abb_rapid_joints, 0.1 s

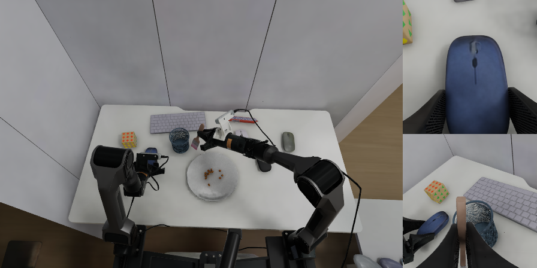R joints 34 104 -59 -52 -26 58, 368 52 218, 48 79 -39, 72 -60 -33, 5. L joints -6 113 -15 -5 -55 1, 321 283 29, 74 -2 -67, -4 -100 -1, 56. Camera -109 46 1029, 50 1 -86, 2 -100 0
T_ROB_R: MoveAbsJ [34.3,104.3,-59.2,-52.0,-26.4,58.3], vmax, fine, tool0;
T_ROB_R: g_MoveTo 5.3;
T_ROB_L: MoveAbsJ [-5.8,113.4,-15.0,-5.3,-54.8,0.8], vmax, fine, tool0;
T_ROB_L: g_MoveTo 56.0;

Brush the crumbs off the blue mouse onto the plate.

T_ROB_R: MoveAbsJ [37.6,110.3,-67.9,-45.6,-21.0,53.0], vmax, fine, tool0;
T_ROB_R: g_MoveTo 0.0;
T_ROB_L: MoveAbsJ [-5.3,115.0,-15.1,-5.2,-55.9,-0.1], vmax, fine, tool0;
T_ROB_L: g_MoveTo 80.3;
